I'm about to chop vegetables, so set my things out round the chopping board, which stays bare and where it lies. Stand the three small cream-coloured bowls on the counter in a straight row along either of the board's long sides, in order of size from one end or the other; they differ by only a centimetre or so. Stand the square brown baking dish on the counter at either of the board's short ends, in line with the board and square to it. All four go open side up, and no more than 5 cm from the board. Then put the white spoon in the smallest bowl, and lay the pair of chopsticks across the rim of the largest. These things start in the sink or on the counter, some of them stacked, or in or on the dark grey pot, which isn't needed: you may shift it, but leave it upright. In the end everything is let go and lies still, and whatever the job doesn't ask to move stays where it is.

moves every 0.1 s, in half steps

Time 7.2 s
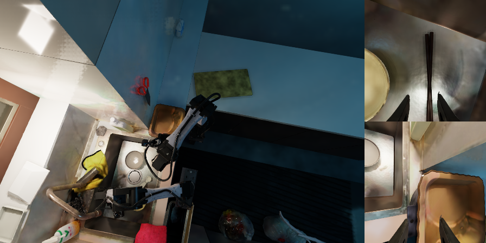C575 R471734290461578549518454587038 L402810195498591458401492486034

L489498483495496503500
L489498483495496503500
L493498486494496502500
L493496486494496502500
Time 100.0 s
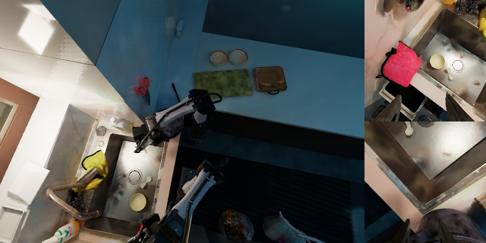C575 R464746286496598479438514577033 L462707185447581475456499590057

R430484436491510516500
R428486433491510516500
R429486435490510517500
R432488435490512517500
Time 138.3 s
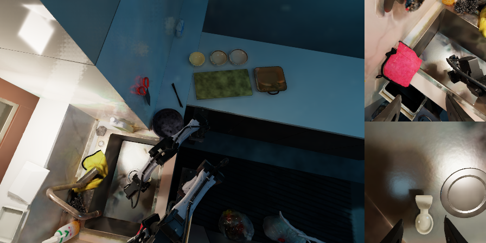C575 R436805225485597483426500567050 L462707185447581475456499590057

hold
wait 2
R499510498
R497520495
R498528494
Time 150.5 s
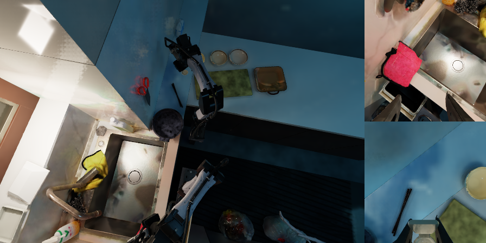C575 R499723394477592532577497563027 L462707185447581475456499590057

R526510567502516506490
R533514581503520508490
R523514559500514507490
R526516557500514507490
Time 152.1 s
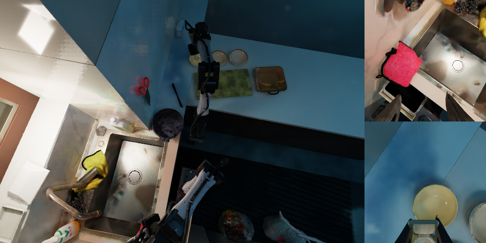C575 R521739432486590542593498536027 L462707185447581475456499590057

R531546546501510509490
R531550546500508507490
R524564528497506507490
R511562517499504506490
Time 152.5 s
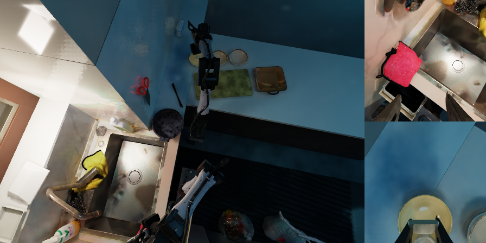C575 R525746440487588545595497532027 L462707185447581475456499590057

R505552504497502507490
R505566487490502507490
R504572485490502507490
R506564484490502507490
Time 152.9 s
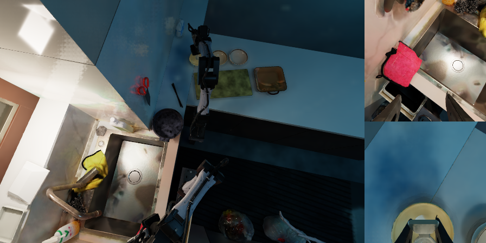C575 R525750441487587547595496532027 L462707185447581475456499590057

R505560482490502507490
R506554484490502507490
R504552485490502507490
R506548484490502507490
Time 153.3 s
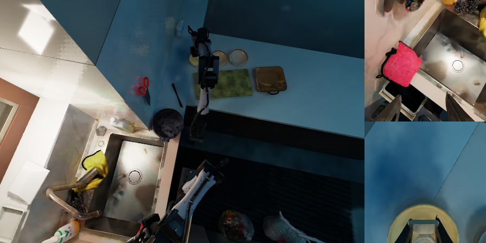C575 R525755441487588546595497532027 L462707185447581475456499590057

R505546482492502506490
R506546484492502506490
R505548482490502507490
R506548484490502507490
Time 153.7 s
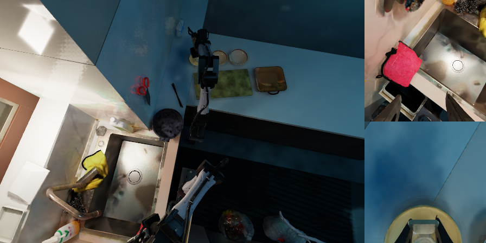C575 R525757441487588546595497532027 L462707185447581475456499590057

R505544482490502507490
R505538482492502506490
R506534484492502506490
R506532484492502506490
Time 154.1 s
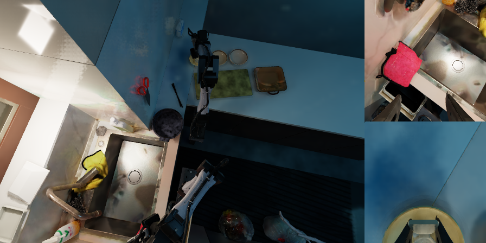C575 R525759441487588546595497532027 L462707185447581475456499590057

R504532485492502506490
R504532485492502506490
R506532484492502506490
R504532485492502506490
R504532485492502506490
R504532485492502506490
R506532484492502506490
R504530485492502506490
R504526485492502506490
R502520489494502506490
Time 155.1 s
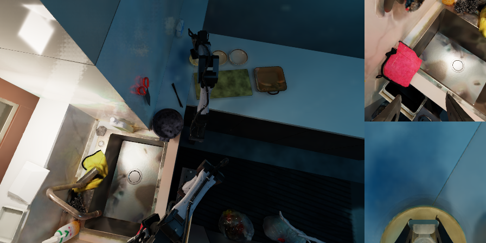C575 R525760440487588545595498532027 L462707185447581475456499590057

R502520489494502506490
R504520488493502504490
R505520489495502503490
R505520489495502503490
R505520489495502503490
R505520489495502503490
R505518489495502503490
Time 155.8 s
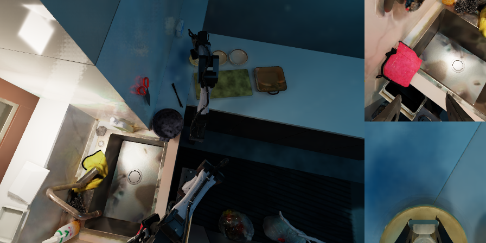C575 R525761440486588545595498532027 L462707185447581475456499590057

R503516491495500503490
R500512493
R500512493
R500512493
R500512493495500503514
R502512492495500503513
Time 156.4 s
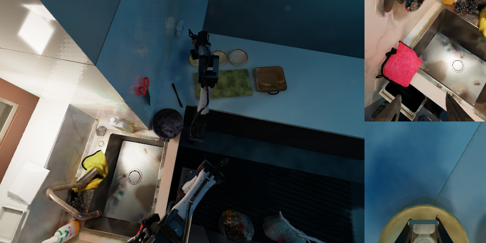C575 R525761440486589544595499532033 L462707185447581475456499590057

R501512494497500502510
R501510494
R501510494
R501510494
R501488494501500502500
R501466494507500503500
R501444494514500503500
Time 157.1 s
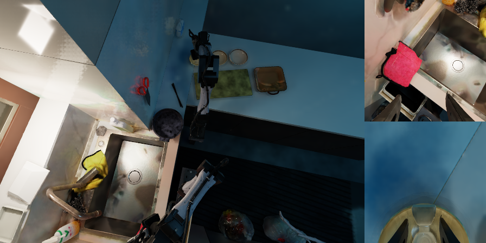C575 R525761439486589544595500532038 L462707185447581475456499590057

R502422496518500502500
R497400499523502501500
R493394497526502502500
R478408474517504500500
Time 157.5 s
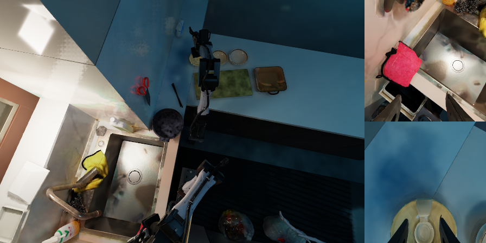C575 R525751439485584552595498531038 L462707185447581475456499590057

R463424453512506499500
R464444457507506500500
R459458446502506499500
R460470438496508498500
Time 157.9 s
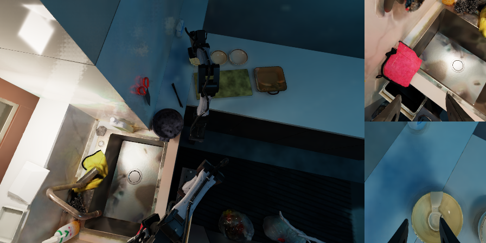C575 R520744433485583554595498530038 L462707185447581475456499590057

R454472425495508496500
R454470425498506497500
R457474423498506497500
R461480420496508498500
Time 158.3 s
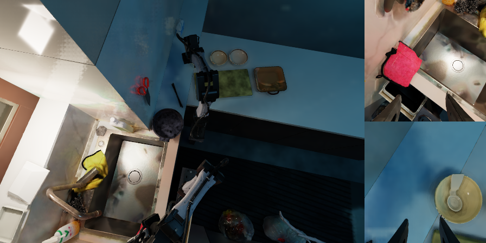C575 R510743420486586549595498530038 L462707185447581475456499590057

R475484445499508498500
R478486442499506498500
R477490434498506497500
R468490418496504498500
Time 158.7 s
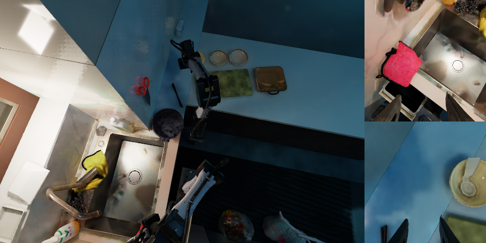C575 R504743409487588546596499529038 L462707185447581475456499590057

R478486442
R482488442499504498500
R483496432498504497500
R477498416495502496500
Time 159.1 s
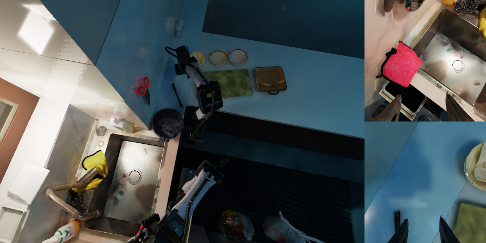C575 R500743400487589543595500530038 L462707185447581475456499590057

R479498415498502497500
R482500416499502498500
R488502421499504498500
R492506424499504498500
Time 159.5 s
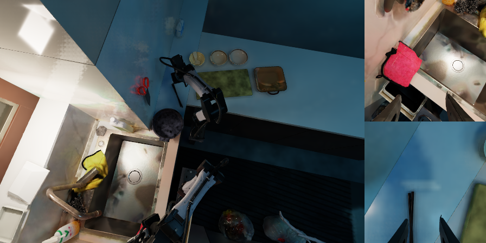C575 R495745385486591539595501533038 L462707185447581475456499590057

R493510422499504498500
R497510432
R501514441501504497500
R505518451
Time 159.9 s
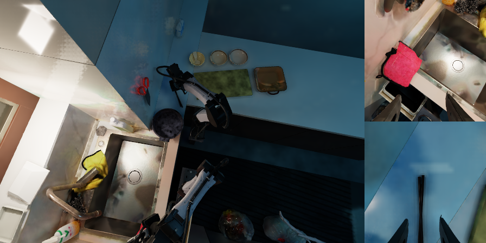C575 R493747375485592537594501534038 L462707185447581475456499590057

R509520456
R509520470
R509518484503504498500
R507516493
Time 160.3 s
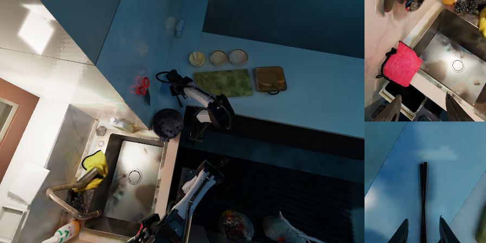C575 R493752369487593535594501533038 L462707185447581475456499590057

R505512497
R505512497
R504512499
R504514499
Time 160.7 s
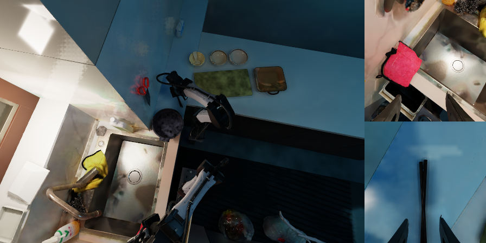C575 R493755368486592536595501533038 L462707185447581475456499590057

R504514499
R506510498
R506506498
R504502499
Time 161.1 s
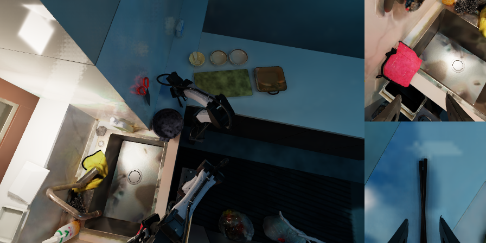C575 R493756368486592536595502532038 L462707185447581475456499590057

R504500499
R504500499
R504500499
R504500499
R506500501
R506500501
hold
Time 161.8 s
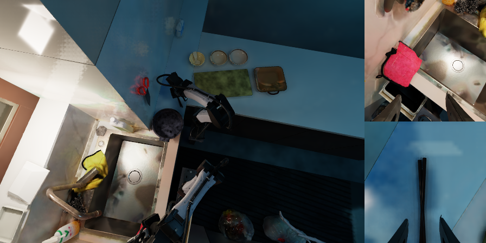C575 R494757368487592537595500532038 L462707185447581475456499590057

hold
hold
hold
hold
R498496501
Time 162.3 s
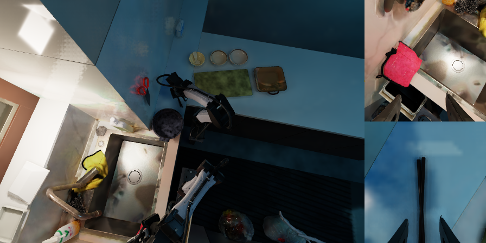C575 R494757368488592537595499532038 L462707185447581475456499590057

R498496501
hold
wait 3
R497502502
R493508504
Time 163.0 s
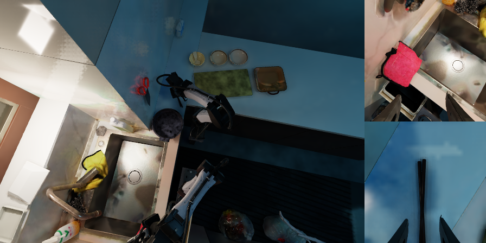C575 R493757368487591538595500532038 L462707185447581475456499590057

R494514502
R496520501
R497526499495500496500
R497526499495500496500
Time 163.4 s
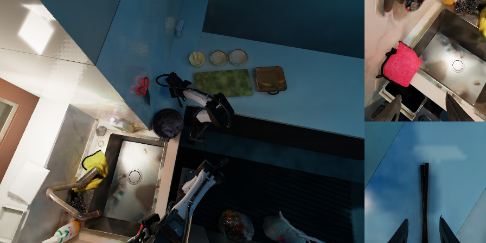C575 R492758369486591539595501532038 L462707185447581475456499590057

R498526497495500496500
R499526496
R501526497
R502526496
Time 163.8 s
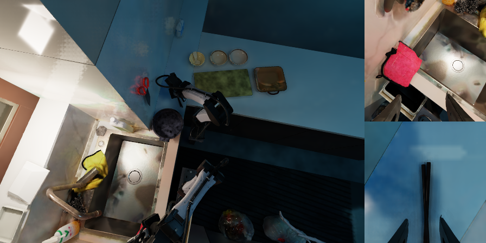C575 R491761369486591539595501532038 L462707185447581475456499590057

R502526496
R504526495
R505528497
R505528497
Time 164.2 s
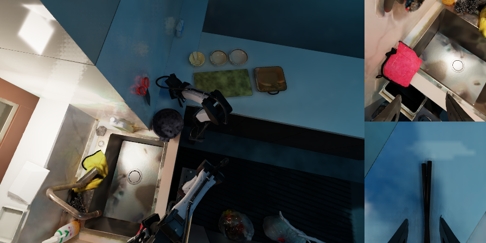C575 R491763369486591539595501532038 L462707185447581475456499590057

R505528497497500495500
R507526496497500495500
R506526494497500495500
R504526495495500496500
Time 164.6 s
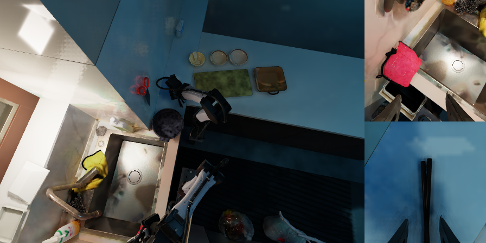C575 R491766369486591539595501532038 L462707185447581475456499590057

R504528495495500496500
R505528497495500496500
R506528494495500496500
R506528494495500496500
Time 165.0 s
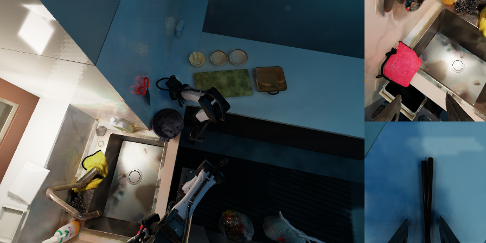C575 R490768370485590540595501532038 L462707185447581475456499590057

R507530493494500494500
R511534488493500493500
R500500500500500500500
R500500500500500500500
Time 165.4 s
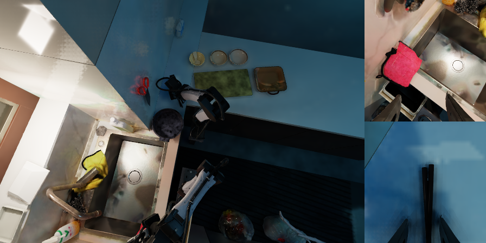C575 R490768372485589543595501532038 L462707185447581475456499590057

hold
hold
R502514499
R502526499
R502526496
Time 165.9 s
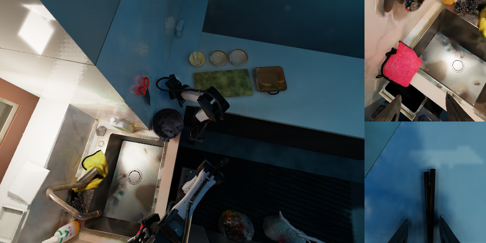C575 R489768373483588545595502532038 L462707185447581475456499590057

R508526490494500494500
R512526485491500494462
R512526485491500494462
R509524484489498495486
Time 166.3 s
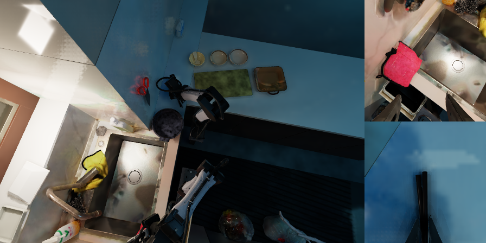C575 R489768374484587547595501531010 L462707185447581475456499590057

R506524484489498495491
R505524482488498496491
R505524482488498496491
R507510481488498496491
R508494480487498495491
R508476480487496495491
R502462484489496498491
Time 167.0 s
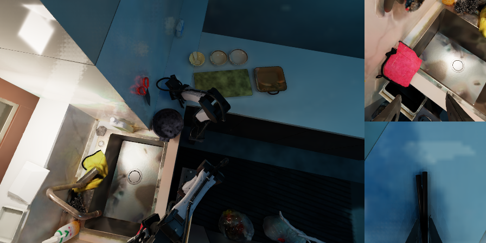C575 R491767371487589544595499531010 L462707185447581475456499590057

R494448494492496503491
R485436503496498505491
R482426510500498507491
R484424508500498507491
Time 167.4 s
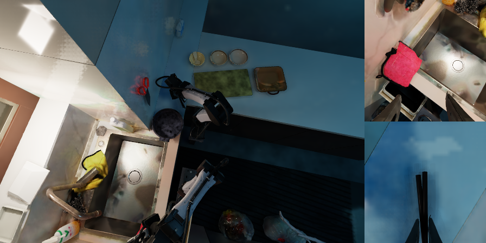C575 R493760368490592538595497532010 L462707185447581475456499590057

R487424506499498506491
R487422506497498507491
R484442508500498507491
R483460511501498509491
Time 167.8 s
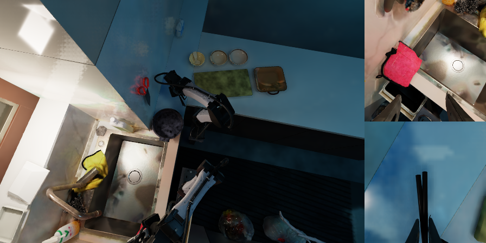C575 R493752368490592537595497532010 L462707185447581475456499590057

R488478508500498507491
R490480507
R489480505
R490480507
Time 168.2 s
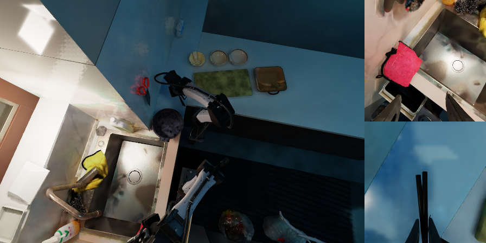C575 R493752368490592537595498532010 L462707185447581475456499590057

R490480507
R490480507
R490480507
R490480507
R490480507
R492482506
R496490505
